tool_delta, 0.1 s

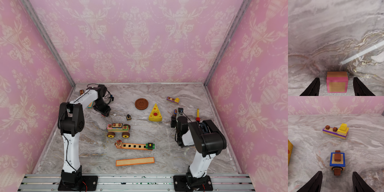R 223 830 509, 6 40 92, 100 -2 -5, 53. L -301 855 549, 0 100 1, 84 1 -54, 56. Camera 872, -1 77 64, 100 1 0

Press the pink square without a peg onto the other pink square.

R513501498500508504501 L498500501500499500501
